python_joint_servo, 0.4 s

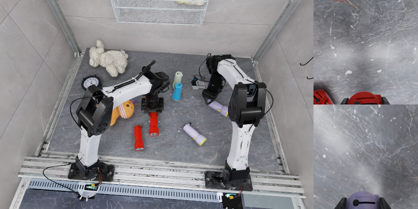R joints 9 127 107 -81 -2 -47, 375 -240 60, -20 -1 -98, 80 -57 -16, 36. L joints -41 117 95 -70 6 -44, 277 41 67, -11 -7 -99, 6 -100 6, 37. Camera -113 8 840, 50 3 -87, 6 -100 1
right.servo_j([0.159, 2.214, 1.862, -1.419, -0.030, -0.821])
right.gripper.move(0.036)
left.servo_j([-0.712, 2.049, 1.651, -1.220, 0.105, -0.772])
left.gripper.move(0.037)

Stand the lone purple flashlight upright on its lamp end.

right.servo_j([0.158, 2.199, 1.867, -1.422, -0.030, -0.819])
right.gripper.move(0.000)
left.gripper.move(0.000)
